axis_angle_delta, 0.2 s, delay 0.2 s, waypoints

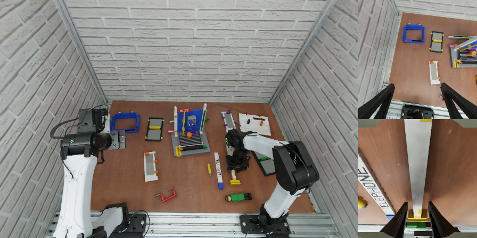R 240 -217 21, -18 0 -98, 1 -100 0, 39. L 249 338 290, 55 7 -83, 13 -99 0, 88. Camera -121 68 897, 62 0 -78, 1 -100 1

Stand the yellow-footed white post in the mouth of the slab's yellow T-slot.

right position: 0.2 0.1 -0.6; rotation: 0.13 -0.68 -0.72 0.7; gripper: 3.9
left position: 0.0 0.0 0.0; rotation: 0.95 -0.13 -0.28 0.3; gripper: 8.8
